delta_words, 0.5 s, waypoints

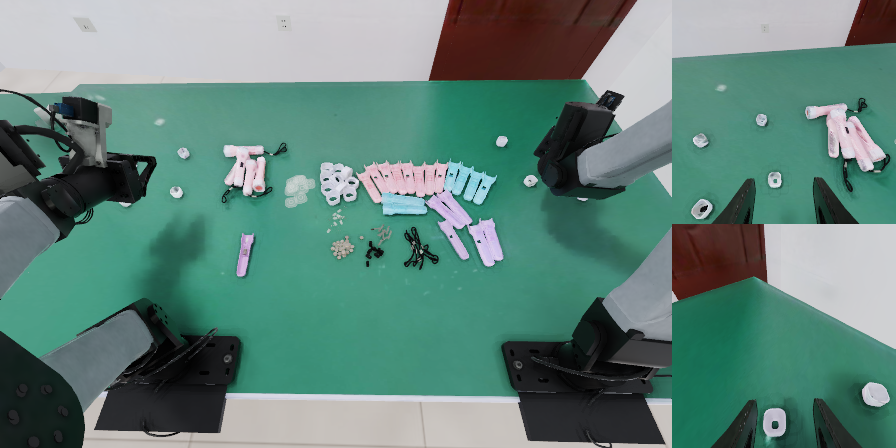R 506 464 492, 67 34 66, 71 -4 -70, 41. L -348 376 367, 13 45 88, 99 0 -14, 43. Camera 522, -2 85 53, 100 2 0

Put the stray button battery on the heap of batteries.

R left 70 up 32 near 21 tipnear 3 ccw 15 tipleft 5 open 1 L right 0 open 1
